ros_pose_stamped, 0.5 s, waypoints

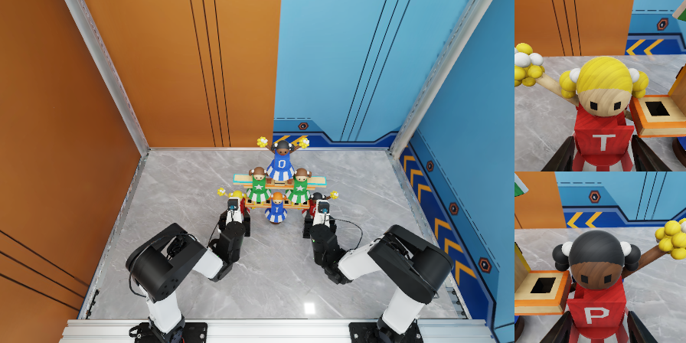R 359 -145 83, 97 -6 -25, -6 -100 1, 53. L 368 131 87, 97 -6 -25, -6 -100 1, 53. Camera -122 63 883, 64 0 -77, 0 -100 0
right_pose: {position: {x: 0.3595, y: -0.1447, z: 0.0832}, orientation: {x: 0.791, y: -0.022, z: 0.611, w: 0.021}}
right_gripper: {position: 0.0533}
left_pose: {position: {x: 0.3679, y: 0.1307, z: 0.0870}, orientation: {x: 0.789, y: -0.019, z: 0.614, w: 0.023}}
left_gripper: {position: 0.0534}

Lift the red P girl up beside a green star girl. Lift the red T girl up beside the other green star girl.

right_pose: {position: {x: 0.3630, y: -0.1414, z: 0.0842}, orientation: {x: 0.785, y: -0.014, z: 0.619, w: 0.016}}
right_gripper: {position: 0.0542}
left_pose: {position: {x: 0.3703, y: 0.1286, z: 0.0850}, orientation: {x: 0.786, y: -0.026, z: 0.617, w: 0.022}}
left_gripper: {position: 0.0545}
